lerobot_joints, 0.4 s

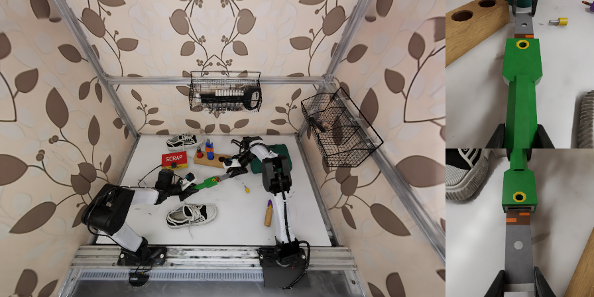R joints 14 138 113 -75 -45 -103, 387 -83 68, -29 66 -69, 92 40 -1, 29. L joints -17 95 32 18 39 33, 306 102 57, 34 -76 -55, -91 -41 1, 28. Camera -123 -57 912, 63 1 -77, 1 -100 -1
{"right_j1.pos": 13.9, "right_j2.pos": 138.0, "right_j3.pos": 112.6, "right_j4.pos": -74.7, "right_j5.pos": -45.1, "right_j6.pos": -103.5, "right_grip.pos": 31, "left_j1.pos": -17.0, "left_j2.pos": 95.2, "left_j3.pos": 31.8, "left_j4.pos": 17.5, "left_j5.pos": 38.7, "left_j6.pos": 32.7, "left_grip.pos": 30}

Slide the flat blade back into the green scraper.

{"right_j1.pos": 14.5, "right_j2.pos": 137.3, "right_j3.pos": 112.1, "right_j4.pos": -73.5, "right_j5.pos": -44.2, "right_j6.pos": -102.0, "right_grip.pos": 0, "left_j1.pos": -17.0, "left_j2.pos": 95.2, "left_j3.pos": 31.8, "left_j4.pos": 17.5, "left_j5.pos": 38.7, "left_j6.pos": 32.7, "left_grip.pos": 0}
